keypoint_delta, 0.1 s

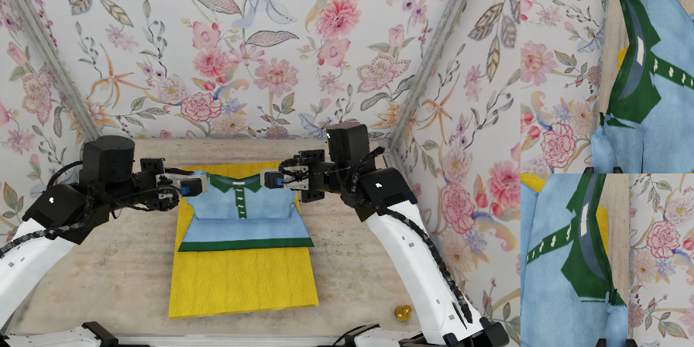R 53 524 439, -64 54 54, -3 -73 68, 11. L -152 517 423, 60 48 64, 8 76 -65, 11. Camera 877, 0 77 64, 100 0 0

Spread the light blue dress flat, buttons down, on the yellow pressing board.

R498452518487457527489456511 L494454521510461520509462506
